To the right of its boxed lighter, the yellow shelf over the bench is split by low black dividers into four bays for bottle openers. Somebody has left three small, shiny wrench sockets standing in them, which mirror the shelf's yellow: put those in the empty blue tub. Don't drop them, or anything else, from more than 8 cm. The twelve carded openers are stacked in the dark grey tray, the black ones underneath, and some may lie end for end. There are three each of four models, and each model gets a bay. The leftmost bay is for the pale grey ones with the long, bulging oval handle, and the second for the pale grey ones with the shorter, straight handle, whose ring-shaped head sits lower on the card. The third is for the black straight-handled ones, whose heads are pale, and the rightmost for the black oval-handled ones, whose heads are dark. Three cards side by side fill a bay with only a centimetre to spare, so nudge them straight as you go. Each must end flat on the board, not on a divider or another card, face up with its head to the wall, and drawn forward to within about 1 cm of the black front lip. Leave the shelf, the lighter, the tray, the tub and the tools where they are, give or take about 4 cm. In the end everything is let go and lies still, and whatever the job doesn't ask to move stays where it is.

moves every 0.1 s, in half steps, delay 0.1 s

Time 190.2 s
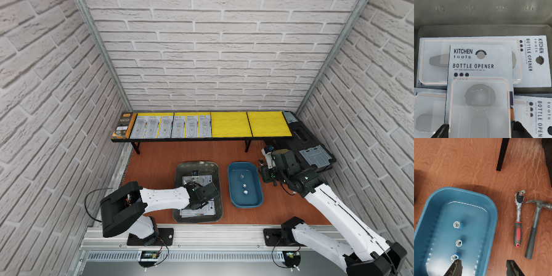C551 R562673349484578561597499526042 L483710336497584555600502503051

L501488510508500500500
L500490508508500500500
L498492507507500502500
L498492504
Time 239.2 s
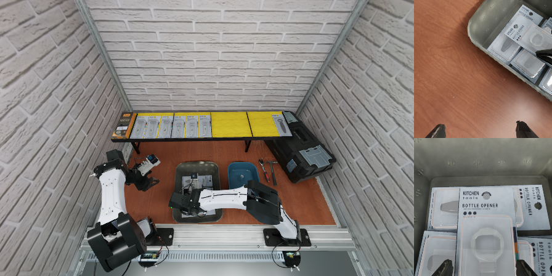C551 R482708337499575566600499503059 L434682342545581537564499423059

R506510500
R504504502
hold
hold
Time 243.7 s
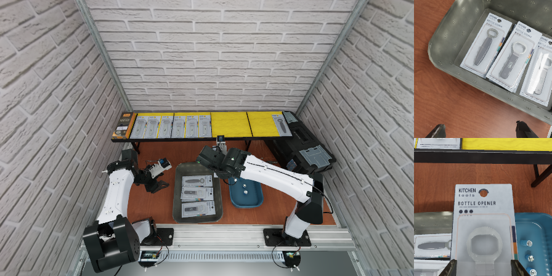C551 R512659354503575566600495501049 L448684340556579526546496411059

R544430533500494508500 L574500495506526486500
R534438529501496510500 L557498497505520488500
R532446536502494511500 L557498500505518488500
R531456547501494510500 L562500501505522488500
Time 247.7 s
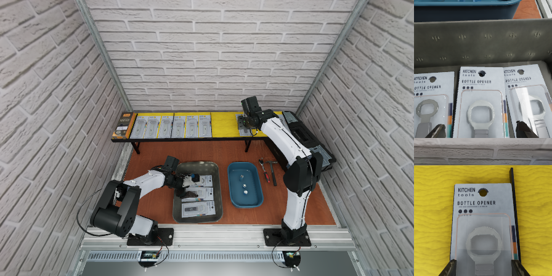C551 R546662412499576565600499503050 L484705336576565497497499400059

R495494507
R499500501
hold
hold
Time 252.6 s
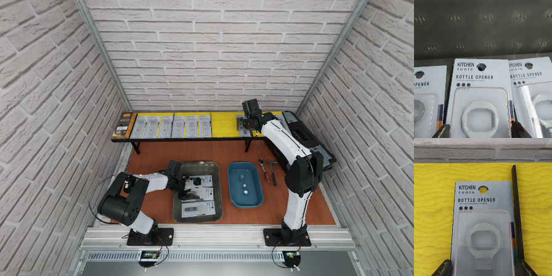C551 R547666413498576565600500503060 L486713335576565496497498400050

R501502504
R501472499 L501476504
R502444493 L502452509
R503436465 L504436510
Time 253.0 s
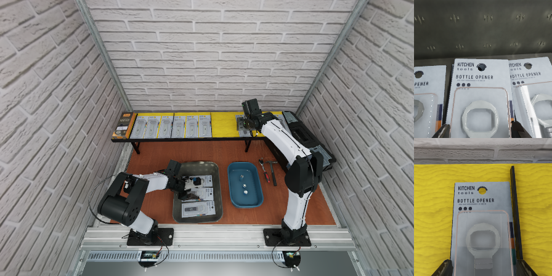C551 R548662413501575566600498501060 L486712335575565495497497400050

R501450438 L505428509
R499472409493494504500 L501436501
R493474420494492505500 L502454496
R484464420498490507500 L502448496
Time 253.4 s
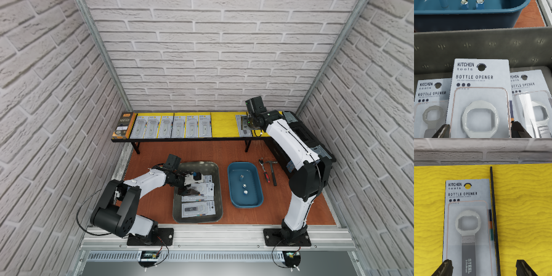C551 R552656404504576565600496499060 L486701337576565497497499400050

R485468417500490508500 L503436497
R488476403497490508500 L504418502
R489478421498492507500 L504432499
R494484425500492508500 L508444500497492500500
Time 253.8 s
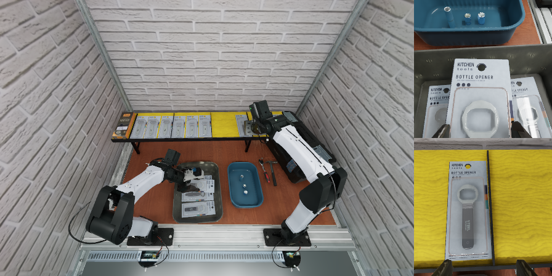C551 R553652392503575566600496500060 L487691339576565498497501400050

R501498421498492507500 L511452503494482500500
R506510408495492507500 L515444514497472500500
R498500429500492508500 L515448519501474499500
R501504432500490508500 L516446526503472497500
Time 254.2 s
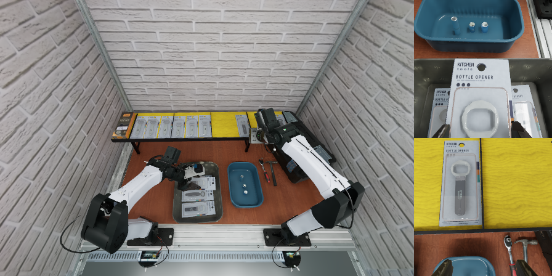C551 R557652380503575566600496500060 L488685338575566502505498400050

R506520432500490508500 L519444534503468497500
R514534423498490507500 L523436541504464496500
R505520442501490507500 L521440538507470496500
R503512446504490510500 L519436542509468495500
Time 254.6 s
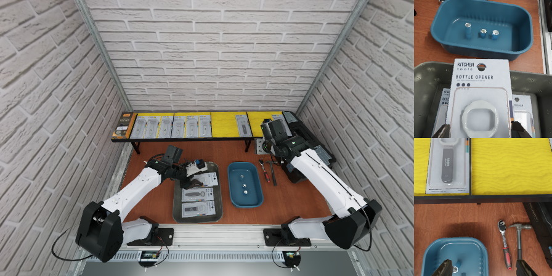C551 R562657369504577564600495500060 L490680340573567511518496402050

R506516446504490510500 L520436544507464496500
R514530431501490507500 L524426545509462495500
R504520448500488508500 L520434541510468493500
R499514457502488509500 L520424546510462493500
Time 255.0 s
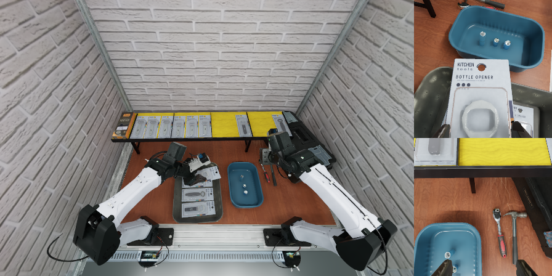C551 R567660359503575566600496500060 L493673344570568520531496405050

R499518460500488508500 L523414552510454493500
R496520466498488507500 L522422545510462493500
R488510481497488508500 L520420549510456493500
R479504492497488508500 L517426552504450496500
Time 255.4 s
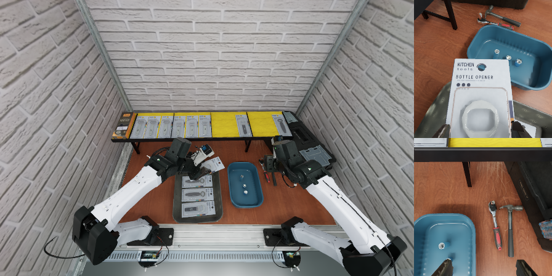C551 R569662355503574567600496500060 L496664348566567533546499411050

R479506495495488507500 L518438543504458496500
R479506495495488507500 L516432550506452495500
R479506495495488507500 L513436556504446496500
R480506496495490507500 L520432568504440496500
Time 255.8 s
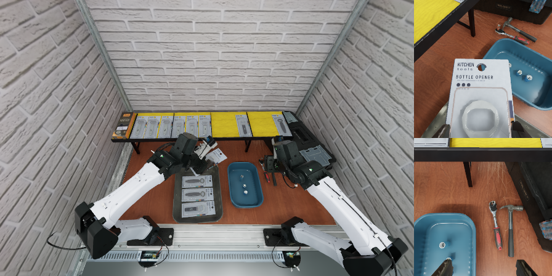C551 R568662354501575567600497502060 L500655353558568545562500421050

R486506496497492505500 L521434578506438495500
R490504498498496504500 L512452586506434495500
R494502500 L508464590507434496500
L506478597507434496500
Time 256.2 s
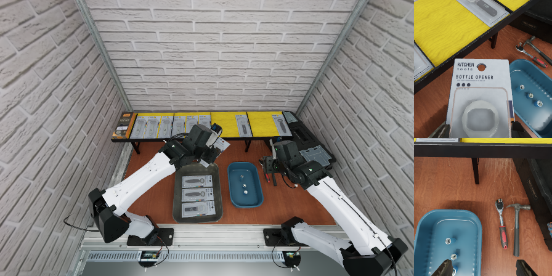C551 R567663354497576565600499506060 L505649363544568559580501440050

L507484601509434495500
L507488604510434493500
L507492604510436493500
L502488574510450493500
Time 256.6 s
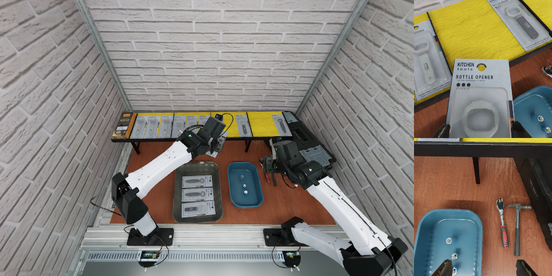C551 R567663354497576565600499506060 L508651378524569568593502464050

L499488574512452495500
L497490578512448495500
L501484569512456495500
L498502572510460496500
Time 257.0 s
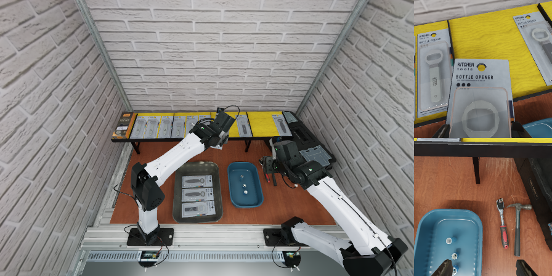C551 R566663354497576565600499506060 L510651387513567573598502481050

L492510575507460499500
L495502572509464498500
L492510577510472499500
L485518567507480502500
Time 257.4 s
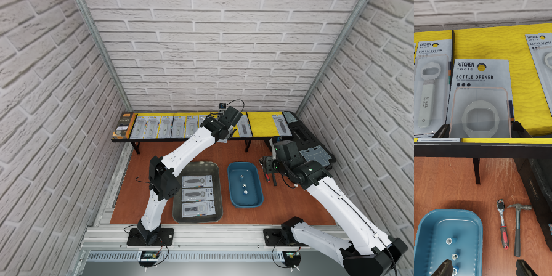C551 R566662354497576565600500506060 L513654398502567574600502495050

L487512566508486500500
L492508563510488499500
L494506554508492500500
L498500540508494500500
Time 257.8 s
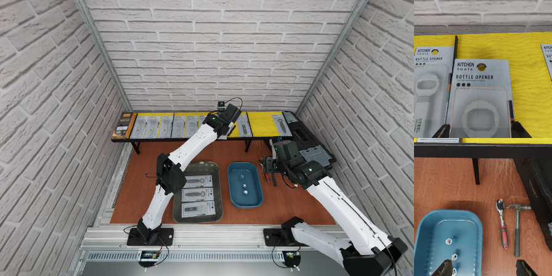C551 R567662354497575566600499505060 L512658406499567574600502500050

L495498534508496500500
L496498531507496499500
L498498534507496499500
L501500537507496499500
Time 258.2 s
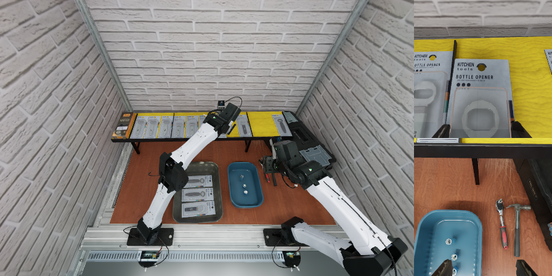C551 R567662354497575566600499505060 L512659409499566575600502500050

L500506533506496500500
L498508531
L497504527
L496498522506496500500
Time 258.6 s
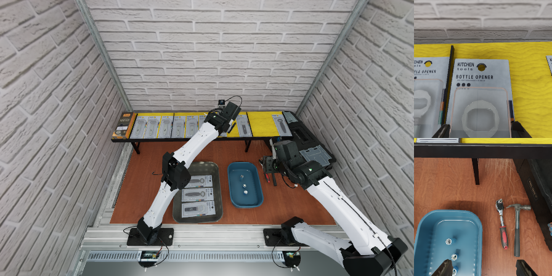C551 R567662354497575566600499505060 L513660412499566575600502500050

L495498518506496500500
L495496515506496500500
L496496517507496499500
L496494517507496499500
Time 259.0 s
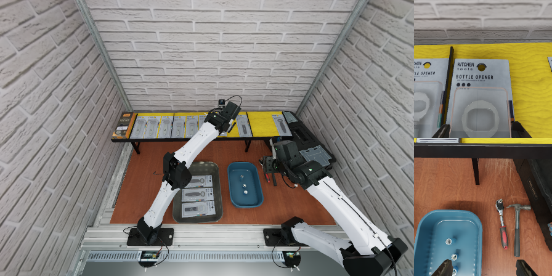C551 R567662354497575566600499505060 L513660412498566575600502500050

L496496517506496497500
L496496514506498497500
L499494511
L500494506
L500494500
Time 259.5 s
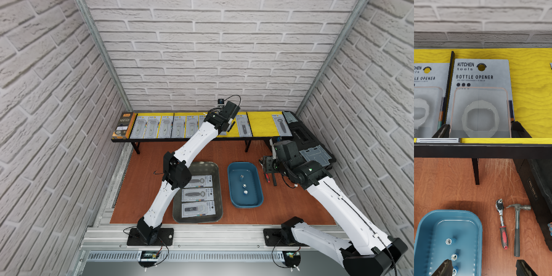C551 R567662354497575566600499505060 L513660414498565576600501501050

hold
L497496497
L499494496
L499492496
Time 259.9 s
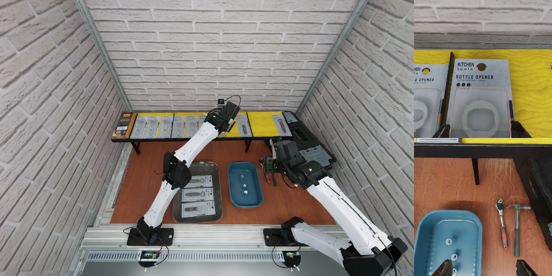C551 R567662354497575566600499505060 L513661414498565576600502501050

L499488496
L499488496
L499488496
L499500499500498500500
L499510499
L499518501
L500520503
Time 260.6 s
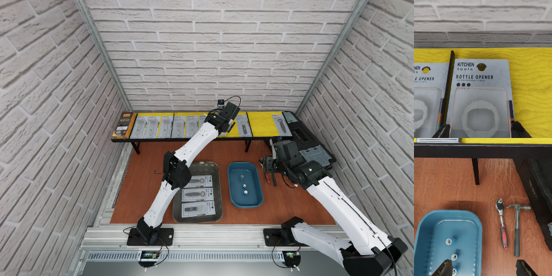C551 R567662354497575566600499505060 L512664414496566575600504502050

L503512506
L504502504506498495500
L503496503504498496500
L503498503
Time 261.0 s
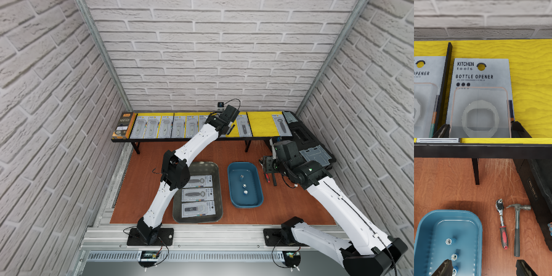C551 R567662354497575566600499505060 L512666414497565576600503502050

L498498504
L494498503
L493498501
L489496499
